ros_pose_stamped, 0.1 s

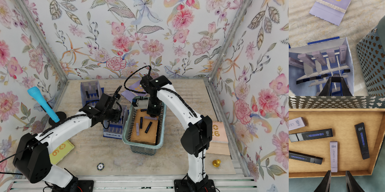R 316 -105 190, 5 5 -100, 98 -18 4, 24. L 349 98 142, 53 -25 -81, -37 -93 4, 13. Camera -123 -61 884, 63 0 -78, 0 -100 -1
right_pose: {position: {x: 0.3159, y: -0.1047, z: 0.1904}, orientation: {x: -0.768, y: -0.639, z: -0.034, w: 0.002}}
right_gripper: {position: 0.0243}
left_pose: {position: {x: 0.3492, y: 0.0979, z: 0.1419}, orientation: {x: 0.935, y: -0.175, z: 0.299, w: 0.079}}
left_gripper: {position: 0.0127}

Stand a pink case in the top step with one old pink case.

right_pose: {position: {x: 0.3095, y: -0.1091, z: 0.1894}, orientation: {x: -0.765, y: -0.643, z: -0.018, w: -0.004}}
right_gripper: {position: 0.0244}
left_pose: {position: {x: 0.3497, y: 0.0999, z: 0.1415}, orientation: {x: 0.933, y: -0.163, z: 0.312, w: 0.076}}
left_gripper: {position: 0.0074}
